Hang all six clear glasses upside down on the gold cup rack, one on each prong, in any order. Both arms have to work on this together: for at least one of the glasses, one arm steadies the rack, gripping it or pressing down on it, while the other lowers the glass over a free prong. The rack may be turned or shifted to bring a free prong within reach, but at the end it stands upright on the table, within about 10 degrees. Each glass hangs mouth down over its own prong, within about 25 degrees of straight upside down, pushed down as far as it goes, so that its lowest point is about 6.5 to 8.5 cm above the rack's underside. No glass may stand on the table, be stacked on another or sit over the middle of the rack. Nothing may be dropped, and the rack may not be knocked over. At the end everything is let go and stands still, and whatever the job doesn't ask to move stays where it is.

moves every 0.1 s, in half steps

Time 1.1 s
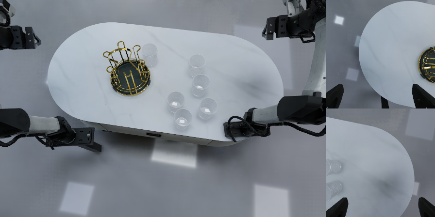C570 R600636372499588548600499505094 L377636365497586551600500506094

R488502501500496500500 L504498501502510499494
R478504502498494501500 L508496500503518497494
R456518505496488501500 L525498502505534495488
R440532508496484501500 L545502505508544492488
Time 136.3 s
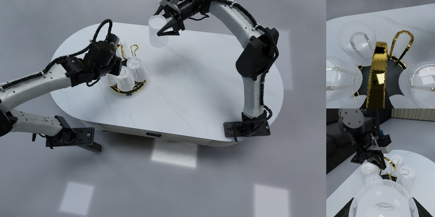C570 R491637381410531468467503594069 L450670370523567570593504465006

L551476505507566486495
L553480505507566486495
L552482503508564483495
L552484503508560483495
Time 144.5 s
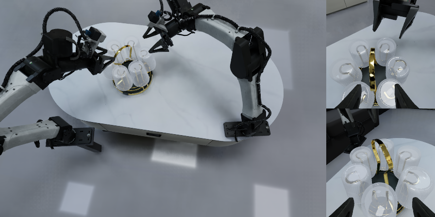C570 R481660380413537468468505595078 L449649360564553555566499425045

R524430489503496510500 L452534482481492522500
R522432490503498510500 L454532481481492522500
R523436492503498510500 L456530481483492521500
R521436492503498510500 L456530483483492521500
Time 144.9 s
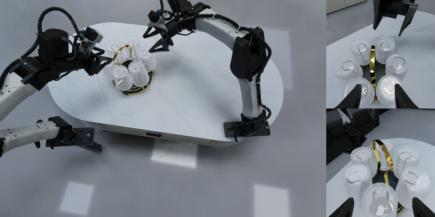C570 R481659380413537468467505594078 L447647358564554555566499425045

R521436492503498510500 L459534486483492521500
R519440493503498510500 L462538489482492519500
R513454493502498508500 L463542491482492519500
R504478493 L463542493482490519500
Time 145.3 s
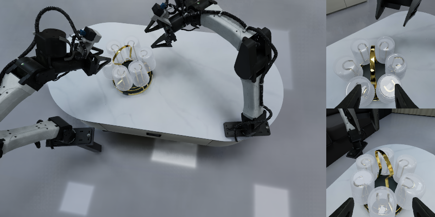C570 R484650380411534468467501594078 L447646358564553555566499424045

L465544493483490521500
R498512501 L465544493483490521500
R496514501 L467542494482492519500
R497512503 L474538495484492517500
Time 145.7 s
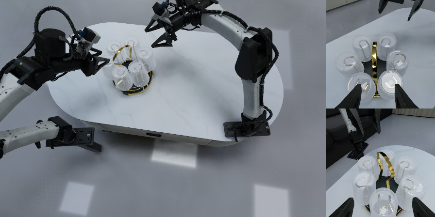C570 R484649379411533468467502594078 L445647357562556555566499425045

R497512503 L480534493485494514500
R497512503 L487532491489496511500
R497512503 L492526494490498509500
R497512503 L497516495495500505500
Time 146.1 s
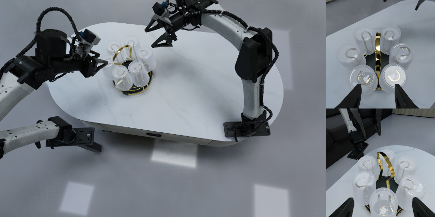C570 R484649379411533468467502594078 L442650357558562554569499427045

R497512503 L499510496
R497510503
R497510503
R497510503
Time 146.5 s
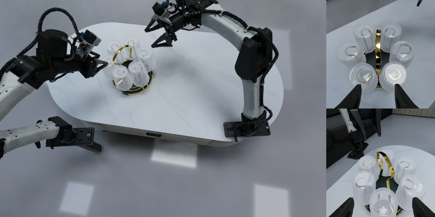C570 R484649379411533468467502594078 L442652357557563553569499427045

R499510502
R499506502
hold
hold
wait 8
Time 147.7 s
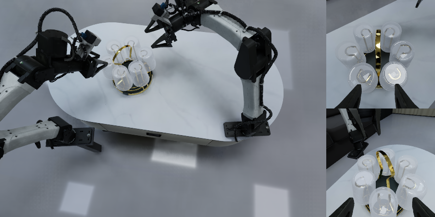C570 R484650379412534468467503594078 L442652356557563553569499427045

hold
hold
hold
hold
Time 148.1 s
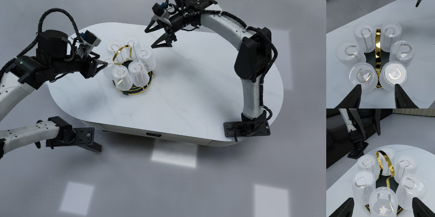C570 R484650379412534468467503594078 L442652356557563553569499427045

done
